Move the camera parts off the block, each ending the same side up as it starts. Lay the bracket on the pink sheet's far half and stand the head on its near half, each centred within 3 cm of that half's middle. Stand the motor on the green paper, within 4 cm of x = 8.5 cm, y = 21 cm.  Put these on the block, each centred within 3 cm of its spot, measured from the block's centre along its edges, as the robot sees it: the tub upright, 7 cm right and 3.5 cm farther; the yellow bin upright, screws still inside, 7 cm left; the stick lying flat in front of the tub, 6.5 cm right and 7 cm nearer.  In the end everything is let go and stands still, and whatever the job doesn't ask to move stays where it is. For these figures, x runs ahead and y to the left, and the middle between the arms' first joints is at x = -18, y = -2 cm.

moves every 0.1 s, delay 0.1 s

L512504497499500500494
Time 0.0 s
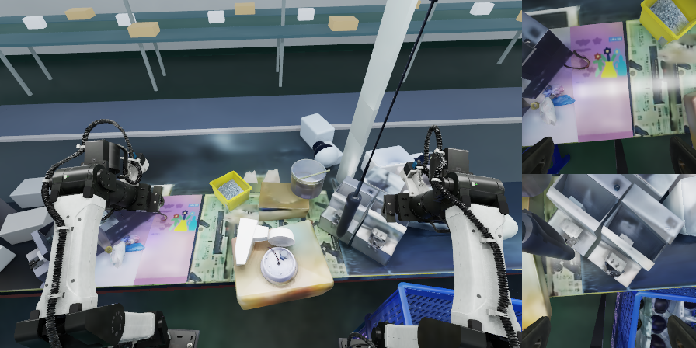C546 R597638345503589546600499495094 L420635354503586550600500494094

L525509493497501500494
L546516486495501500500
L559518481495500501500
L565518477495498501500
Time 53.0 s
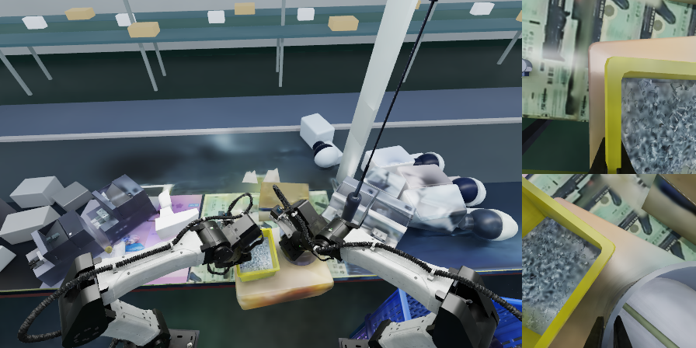C546 R518675344460583540573502568010 L483679336509591540598484516006

R500500499499500500515 L500501498499501500516
R501504497 L501507497497502502500
R502506496497499498500 L501510496496502503500
R502506496497499498500 L501509497496501503500
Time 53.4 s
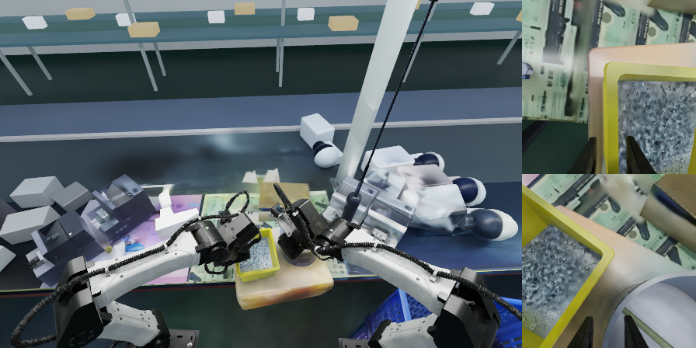C546 R517673345459581542573502568025 L483677336511590542597481515024

R504495494497500498500 L500499492497501503500
R506483492497500498500 L499487488497501502500
R510465492497500499500 L494464479
R514451492 L487449471497500502500
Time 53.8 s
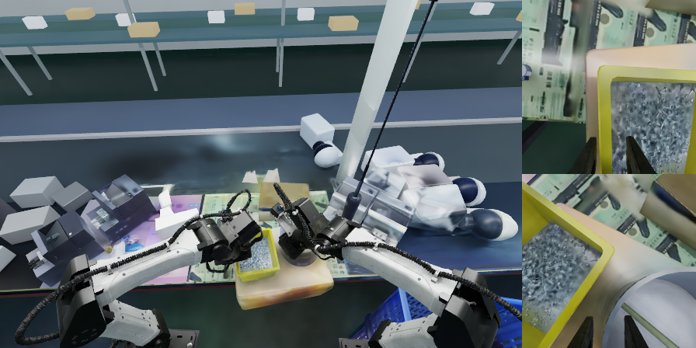C546 R518672344460582541573502568025 L483676337510590542597482515024

R522461496498487495500 L469447470497499502500
R528479500497475489500 L452451473497498502500
R531501503495464483500 L446470478496498505500
R527514501493457480500 L451483482495499506500
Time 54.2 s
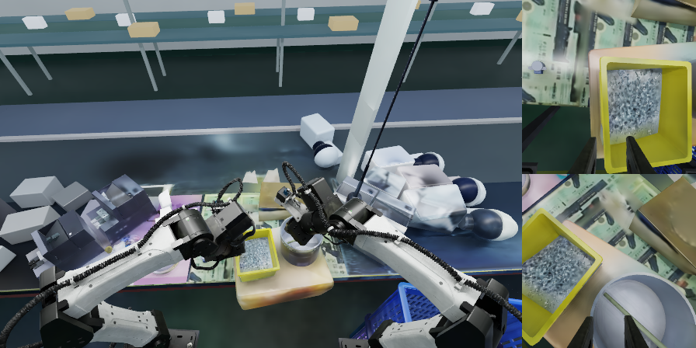C546 R523655347458581541567497574025 L479657331514589543597478513024

R523521499492453480500 L468496485494500506500
R523519498492451481500 L481501487495501505500
R524515497493451483500 L490502489495502503500
R524512497493451484500 L493501490496502502500
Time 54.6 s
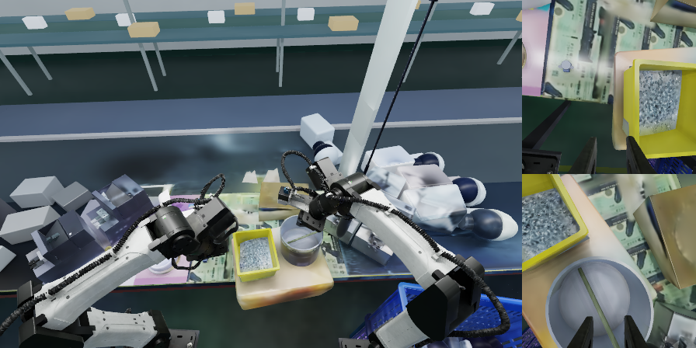C546 R530657353463589524532488594025 L471654330510590542597482516024

R521513493492458486500 L494501491497501501500
R518513490491464488500 L494500491497501500500
R513512485490475492500 L496500492497501500500
R510510484490485495500 L497500494
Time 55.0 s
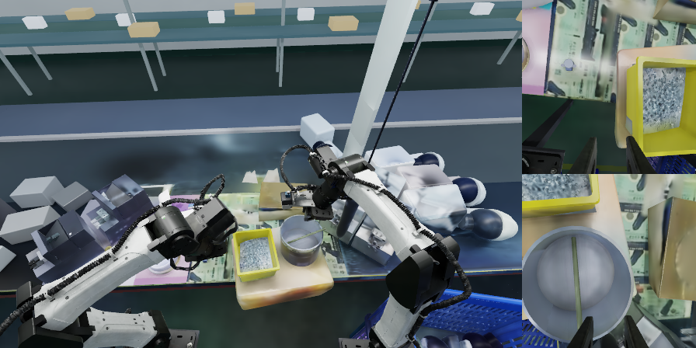C546 R535658357469594513494485599025 L470655329509591541597483515024

R508509486491492497500 L499501496
R506509488491496498500
R505508490492498499500
R505508491492499499500
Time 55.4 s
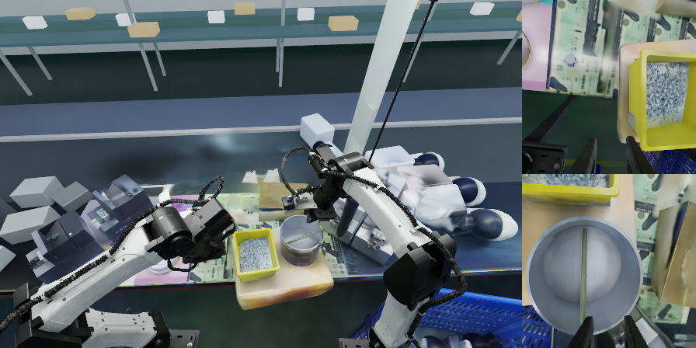C546 R536659356470595509485486598025 L469655327509591539598484515024

R503507492492499499500
R501506493494499500500
R499502495496500501500
R499500496
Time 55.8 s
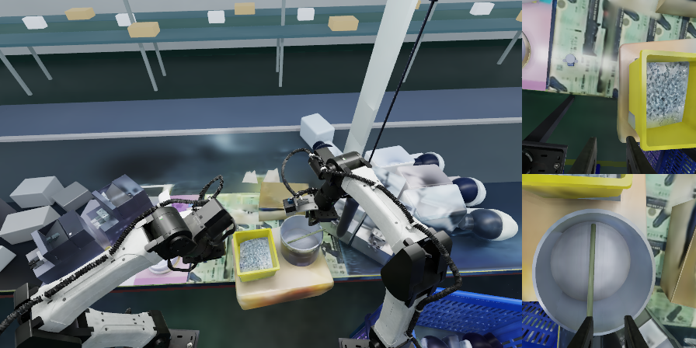C546 R537661354472596503483492598025 L469655327509592539598484515024

R499500498
hold
hold
hold
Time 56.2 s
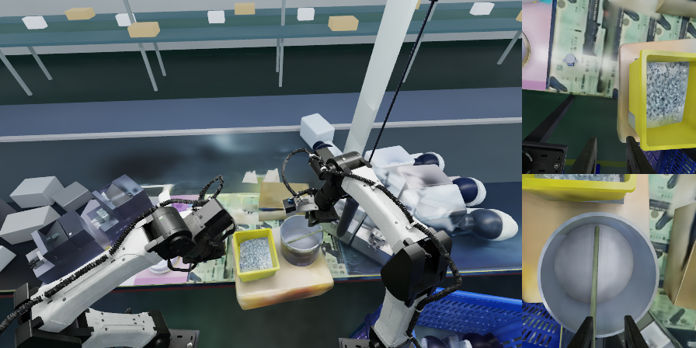C546 R537661353471596502483493598025 L469655327509592539598484515024

R499511494502502491500
R499523488503503483500
R499537487503504482500
R497540492506504486500
R500529504509505493500
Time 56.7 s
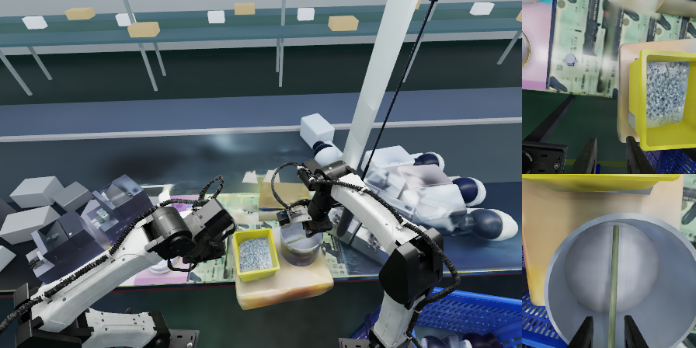C546 R536670347483599496482501598025 L469655327509592539598484515024

R500518512511504497500
R501512510508503497500
R500505510508502498500
R499500509507502499500
